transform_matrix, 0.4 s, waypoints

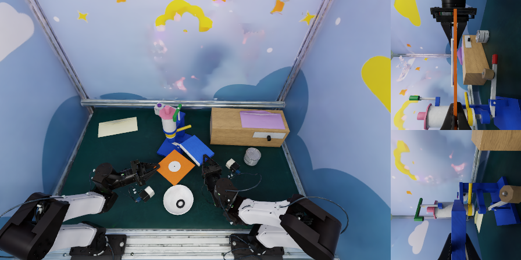R 277 -106 201, 96 28 -1, -1 -1 -100, 14. L 241 87 194, 38 -93 1, -1 -2 -100, 3. Camera -131 -47 880, 63 -2 -77, -1 -100 2
right matrix: 0.278 -0.007 0.961 0.277 -0.961 -0.007 0.278 -0.106 0.005 -1.000 -0.009 0.201; gripper: 0.014
left matrix: -0.925 -0.014 0.379 0.241 -0.379 -0.020 -0.925 0.087 0.020 -1.000 0.013 0.194; gripper: 0.003

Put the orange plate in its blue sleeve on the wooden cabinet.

right matrix: 0.291 -0.014 0.957 0.275 -0.957 -0.007 0.291 -0.102 0.003 -1.000 -0.015 0.201; gripper: 0.000
left matrix: -0.928 -0.007 0.372 0.240 -0.372 -0.019 -0.928 0.086 0.014 -1.000 0.015 0.196; gripper: 0.000
